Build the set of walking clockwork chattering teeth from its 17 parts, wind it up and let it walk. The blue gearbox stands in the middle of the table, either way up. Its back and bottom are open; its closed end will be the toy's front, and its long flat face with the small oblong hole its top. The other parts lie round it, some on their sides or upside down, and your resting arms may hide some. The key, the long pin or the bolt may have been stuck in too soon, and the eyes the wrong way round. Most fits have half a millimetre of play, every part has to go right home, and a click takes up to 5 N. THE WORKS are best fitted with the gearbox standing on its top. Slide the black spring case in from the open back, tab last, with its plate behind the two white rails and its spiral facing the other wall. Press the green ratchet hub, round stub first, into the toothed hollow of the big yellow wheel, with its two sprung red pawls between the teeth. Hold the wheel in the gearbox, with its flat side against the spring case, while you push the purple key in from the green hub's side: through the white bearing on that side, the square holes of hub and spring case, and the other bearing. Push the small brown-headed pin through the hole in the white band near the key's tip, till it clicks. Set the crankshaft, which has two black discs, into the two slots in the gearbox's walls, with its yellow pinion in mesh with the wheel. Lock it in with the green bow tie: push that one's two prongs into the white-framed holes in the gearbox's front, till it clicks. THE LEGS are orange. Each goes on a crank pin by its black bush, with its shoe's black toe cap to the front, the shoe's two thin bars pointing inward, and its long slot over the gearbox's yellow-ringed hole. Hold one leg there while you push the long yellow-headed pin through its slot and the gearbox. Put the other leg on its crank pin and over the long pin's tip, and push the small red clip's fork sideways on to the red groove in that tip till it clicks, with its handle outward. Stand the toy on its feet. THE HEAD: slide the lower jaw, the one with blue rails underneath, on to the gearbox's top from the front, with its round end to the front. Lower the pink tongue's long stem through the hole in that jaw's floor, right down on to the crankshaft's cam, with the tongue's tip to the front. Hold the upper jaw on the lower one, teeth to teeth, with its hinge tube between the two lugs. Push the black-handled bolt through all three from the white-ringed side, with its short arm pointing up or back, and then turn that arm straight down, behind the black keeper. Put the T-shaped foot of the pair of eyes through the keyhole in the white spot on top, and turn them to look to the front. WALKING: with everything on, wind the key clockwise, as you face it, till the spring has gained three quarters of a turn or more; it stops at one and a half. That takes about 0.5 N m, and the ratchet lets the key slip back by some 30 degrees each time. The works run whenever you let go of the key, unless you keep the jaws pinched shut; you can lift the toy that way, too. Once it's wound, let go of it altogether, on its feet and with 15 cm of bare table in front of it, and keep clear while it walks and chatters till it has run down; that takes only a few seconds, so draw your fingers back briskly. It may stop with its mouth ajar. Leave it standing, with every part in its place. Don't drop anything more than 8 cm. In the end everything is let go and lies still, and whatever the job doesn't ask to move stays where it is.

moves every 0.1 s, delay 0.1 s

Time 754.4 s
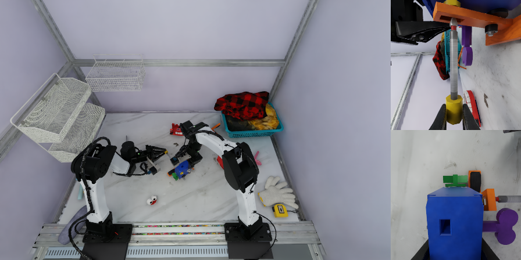C552 R489705350471594481440498580046 L462703370594511532490599496018

R498500503 L503501497
R498500503 L503501497
R498500503 L503501497
R498500503 L502501498
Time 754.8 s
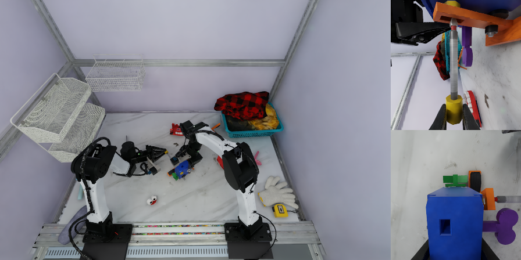C552 R489705350471594481440498580046 L462703369594511532490599496018

R498500502 L500501499
R499500502
R499500502
hold
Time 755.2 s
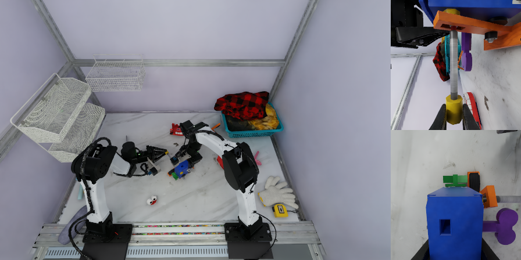C552 R489705350470594482440497580046 L463703369594511531490599496018

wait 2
R500501500 L501500499
R501501499 L502498497501500501490
R500500500 L503499496
R500500501 L504500495
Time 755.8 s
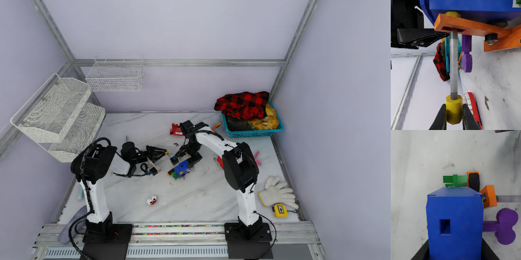C552 R489705350470594482441496580046 L463703368594511532490599496018

R500500502 L504502495500501501490
R500500502501500500490 L505502494
R500500502 L504502494
R500500502 L505502494
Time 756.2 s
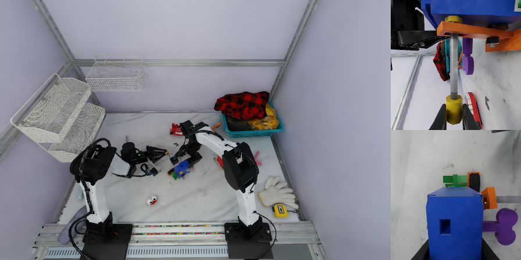C552 R489705350470594482441496581046 L463702368594511533490599496018

R500500502 L504502495
R500500502 L503502496
L502502497
L502502497
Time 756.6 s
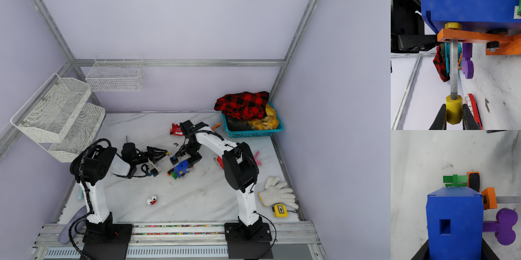C552 R488705350469594482441496581046 L464702367594511532489599496018

L502502497
L501502498
L501502499
L500502499
hold
L500502499
L500502499
L500502499
L500502499
L500502499
